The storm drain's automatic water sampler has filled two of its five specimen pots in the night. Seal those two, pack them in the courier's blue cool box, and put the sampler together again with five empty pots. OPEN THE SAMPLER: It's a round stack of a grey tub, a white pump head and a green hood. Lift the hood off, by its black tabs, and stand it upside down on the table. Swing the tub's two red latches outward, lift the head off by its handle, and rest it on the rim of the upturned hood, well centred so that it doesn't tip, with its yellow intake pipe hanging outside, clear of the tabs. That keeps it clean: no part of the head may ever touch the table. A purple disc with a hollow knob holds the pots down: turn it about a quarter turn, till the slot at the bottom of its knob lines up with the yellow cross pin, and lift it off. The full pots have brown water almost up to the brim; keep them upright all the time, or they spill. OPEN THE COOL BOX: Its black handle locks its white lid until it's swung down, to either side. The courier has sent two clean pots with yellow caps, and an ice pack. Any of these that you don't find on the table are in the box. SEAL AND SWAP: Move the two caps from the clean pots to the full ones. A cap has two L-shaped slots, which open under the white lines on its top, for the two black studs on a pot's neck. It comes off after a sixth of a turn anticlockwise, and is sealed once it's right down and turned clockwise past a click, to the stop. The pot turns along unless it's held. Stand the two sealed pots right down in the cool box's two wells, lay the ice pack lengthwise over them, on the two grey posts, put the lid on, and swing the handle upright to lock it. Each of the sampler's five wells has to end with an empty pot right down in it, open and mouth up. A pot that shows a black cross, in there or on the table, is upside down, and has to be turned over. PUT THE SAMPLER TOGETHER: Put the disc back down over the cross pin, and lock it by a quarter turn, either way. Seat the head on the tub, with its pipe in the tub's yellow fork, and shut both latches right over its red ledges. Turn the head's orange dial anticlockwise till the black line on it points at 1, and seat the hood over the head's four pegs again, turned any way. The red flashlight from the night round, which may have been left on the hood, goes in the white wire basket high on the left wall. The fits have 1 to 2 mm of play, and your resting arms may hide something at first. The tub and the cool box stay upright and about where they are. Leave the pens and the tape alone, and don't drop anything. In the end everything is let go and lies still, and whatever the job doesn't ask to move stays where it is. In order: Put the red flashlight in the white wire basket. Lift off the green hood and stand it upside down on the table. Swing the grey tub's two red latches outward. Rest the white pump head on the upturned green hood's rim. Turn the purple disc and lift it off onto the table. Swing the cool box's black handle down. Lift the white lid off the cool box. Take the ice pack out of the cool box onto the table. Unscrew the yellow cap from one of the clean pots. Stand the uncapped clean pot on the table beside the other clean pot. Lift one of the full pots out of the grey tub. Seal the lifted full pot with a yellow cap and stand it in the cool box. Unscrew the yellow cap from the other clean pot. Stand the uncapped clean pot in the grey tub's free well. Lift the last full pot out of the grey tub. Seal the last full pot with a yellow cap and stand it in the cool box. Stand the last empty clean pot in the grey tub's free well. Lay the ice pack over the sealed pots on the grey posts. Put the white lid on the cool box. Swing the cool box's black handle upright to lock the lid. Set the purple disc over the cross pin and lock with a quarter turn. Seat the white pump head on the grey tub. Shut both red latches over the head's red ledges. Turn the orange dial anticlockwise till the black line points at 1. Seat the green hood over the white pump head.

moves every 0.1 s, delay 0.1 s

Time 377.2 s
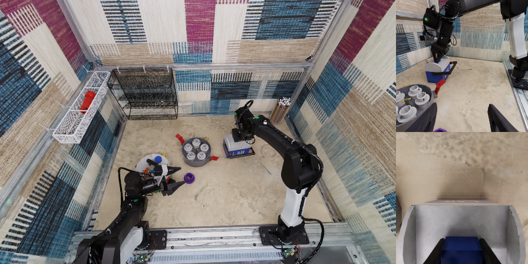C550 R554691396495591542599498516040 L482671332595501532532501405064

hold
hold
hold
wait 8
R500501499499500500524
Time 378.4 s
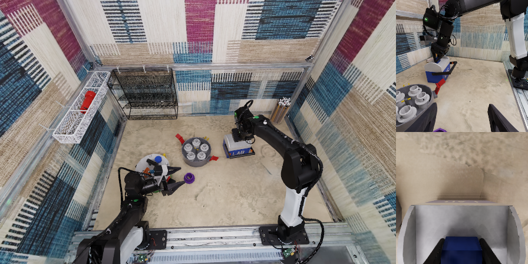C550 R554691396495591542599498516040 L482671332595501532532501405064

R500501499499500500524
R500500499499500500518
R501501498
R502491498501501501500
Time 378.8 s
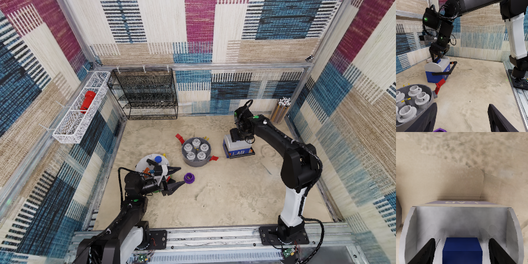C550 R554690397495591542599498517063 L482671332595501532532501405064

R502481497504501502500
R502467496508501503500
R503453495511500504500
R507450477516490499500
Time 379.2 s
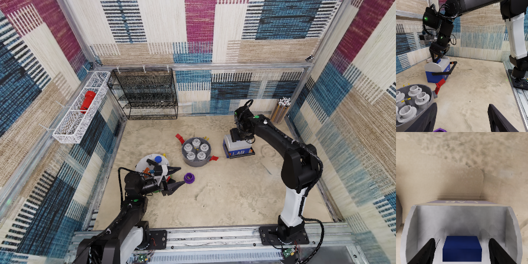C550 R554688396494590543599498517064 L482671332595501532532501405064

R511456459519480492500
R512476448522469482493
R510488453525462476493
R508499467528460470492
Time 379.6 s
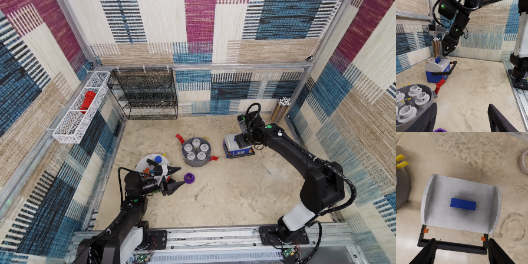C550 R557680381490584554592487536059 L482671332595501532532501405064

R507504477530459467495
R505504483532459466493
R505502485534459465495
R503502492534460465494
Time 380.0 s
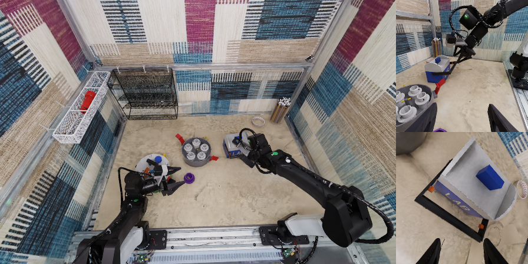C550 R560688368489575565559453565050 L482671332595501532532501405064

R500504498535462465500
R496503509531469471500
R494501515527476476500
R493492519524483484500
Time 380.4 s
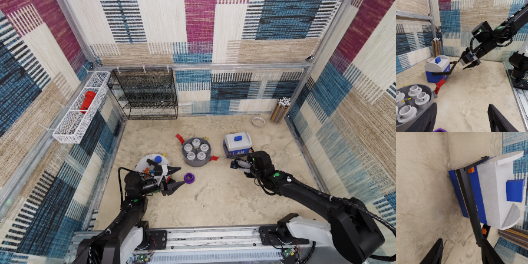C550 R561697364484564576513425565046 L482671332595501532532501405064

R494493517520488489500
R496493511515493493500
R498492508511495496500
R499491505509498498500
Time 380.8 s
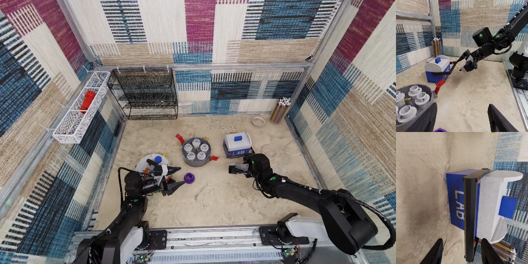C550 R560698368481555581494417555046 L482671332595501532532501405064

R501493503506499500500
R502497500504500501500
R503499499503501501500
R503499499
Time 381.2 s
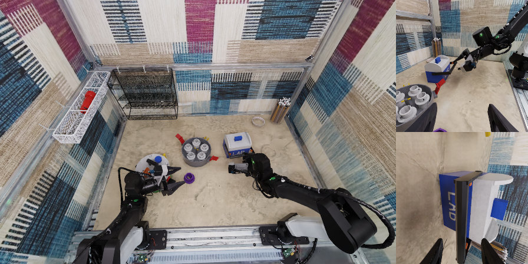C550 R559696369480551583491414551046 L482671332595501532532501405064

R503498500
R502496501
R501497501
R501498500
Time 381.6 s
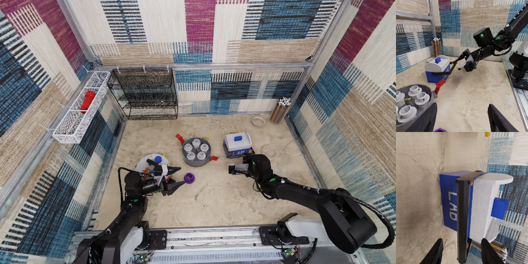C550 R559697369480550584492414550046 L482671332595501532532501405064

hold
hold
hold
R499502505500500501494
R498506511500500501494
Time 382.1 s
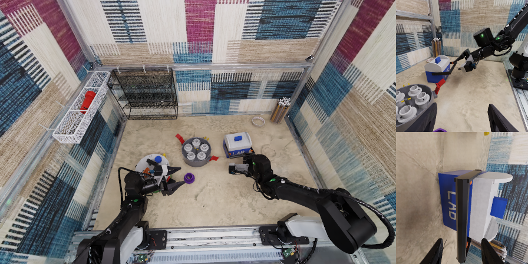C550 R559696369480550585492413549044 L482671332595501532532501405064

R496510517500500501493
R495513522
R494506522
R492498521503499502500
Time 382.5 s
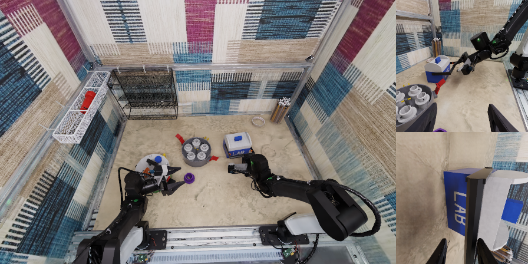C550 R560702372482552584492415552036 L482671332595501532532501405064

R492495517503498502500
R493496513502498501500
R494497510501498501481
R495497508501498500481
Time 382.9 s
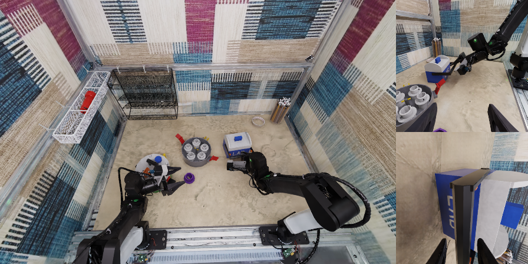C550 R559702375482550585493414550032 L482671332595501532532501405064

R495491509501498500490
R495485510
R495476514495498499500
R494467517490498499500
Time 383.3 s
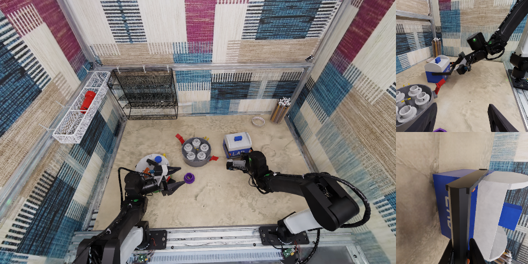C550 R559701376482551584492414551018 L482671332595501532532501405064

R494462519481498498500
R495468515472498496500
R498484507462498494500
R499503499454498492500
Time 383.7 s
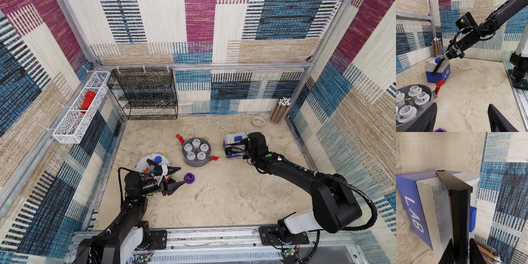C550 R556683387483560578492420559018 L482671332595501532532501405064

R501516495451498492500
R502518494452498492500
R502517492461498494500
R502516491469499496500
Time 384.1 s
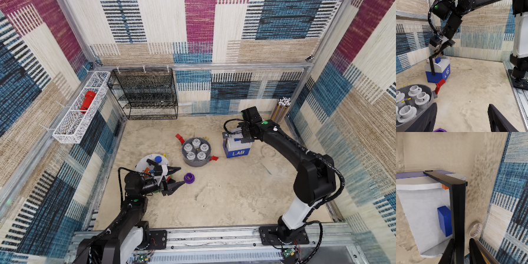C550 R555679396487583554487445582018 L482671332595501532532501405064

R502516487477499497500
R502515490483499498500
R502514490487499499500
R501513492490499500500
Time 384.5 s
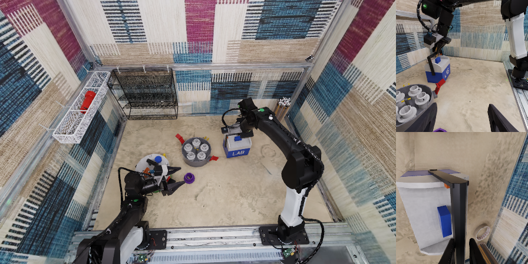C550 R555679397490591541486458590018 L482671332595501532532501405064

R500512493491499500500
R499511493492499500500
R499510494493499500500
R499511493493499500500
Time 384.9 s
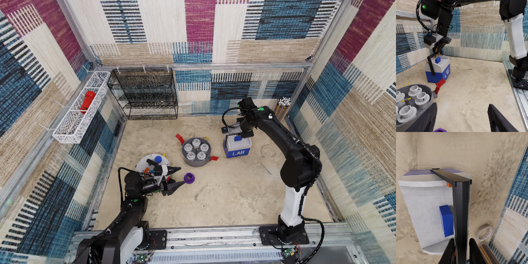C550 R555680397490592539486460591018 L482671332595501532532501405064

R499510494493499500500
R499510494493499500500
R499509494494499501500
R500508494495499501500
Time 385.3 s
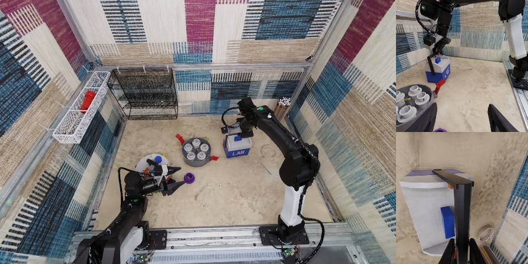C550 R555681397490592537486462591018 L482671332595501532532501405064

R501506494496499500500
R501505495
R500504496
R500502498
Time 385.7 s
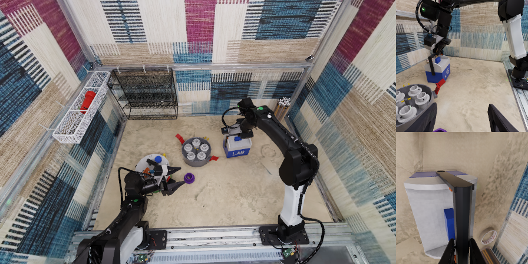C550 R555682396489593534486464592018 L482671332595501532532501405064

hold
hold
hold
hold
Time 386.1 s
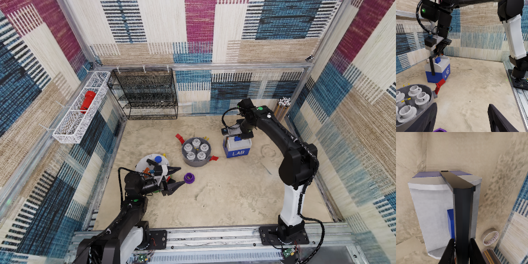C550 R555683395489594533485466593018 L482671332595501532532501405064

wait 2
R500499501501500500522 L501503503500500504500
R500499501501500500522 L502506505499501508500
R500498501501500500512 L503508508498501511500
R500498501 L503510508498501513500
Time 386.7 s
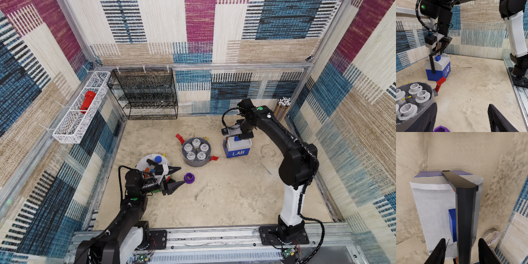C550 R555683395490594532485467593039 L482671334594504533533502405064

R501488498 L505521509495501520500
R502479494 L506529511493502526500
R507468485501504503500 L506534513491502530500
R512460477501508506500 L504541512490502533500
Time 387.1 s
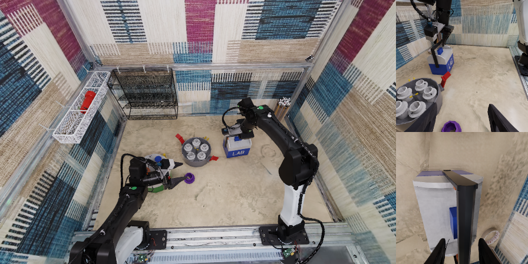C550 R555681394490594532485467593039 L484672339592521532531507405064

R525460456501523515509 L504559515487502544500
R537460440501536523509 L505569520487503554500
R545465428500546529512 L502569520489503553500
R543466433502551532508 L494565516491502548500
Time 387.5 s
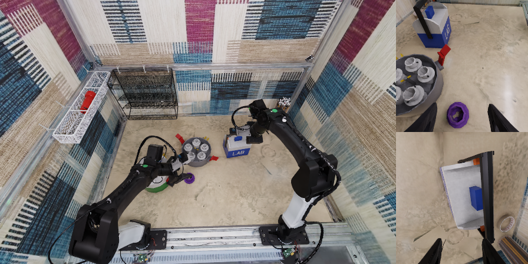C550 R564674379486594531509470595049 L490687347577560523524506403064

R539471437502552534511 L488551510494500538500
R537476438502553536508 L488537509495500530500
R529480448501545532508 L491525506497500522500
R521483456501537528500 L494517505498501516500
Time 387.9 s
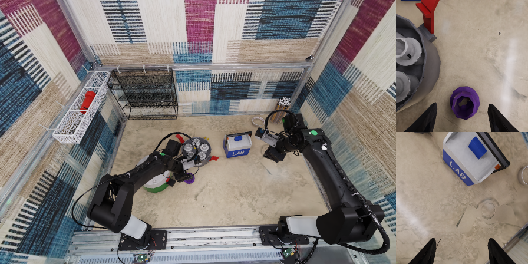C550 R581666357479588543564479574063 L489703351550585517520507402064

R511488469500526522500 L496511502498501511500
R508494474499520518500 L497508500498501508500
R504496480499514513500 L499505499498501505500
R502496484500511510500 L500503498498501503500
